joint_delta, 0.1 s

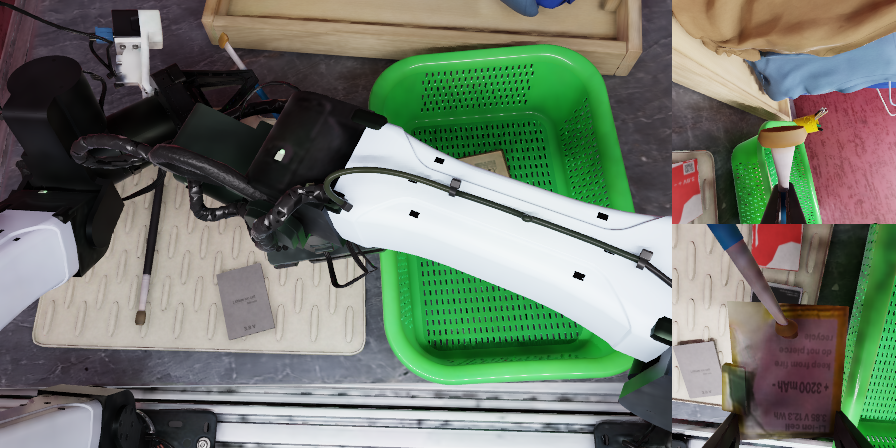R joints 65 120 112 -77 9 54, 205 71 135, 19 1 -98, 17 -99 2, 61. L joints -4 78 32 29 47 -56, 350 161 184, 61 -77 -20, -18 -37 91, 5. Camera 7 11 705, 34 9 -94, 3 -100 -8

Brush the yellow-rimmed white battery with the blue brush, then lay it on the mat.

R500500500500499500489 L497498488513494496495
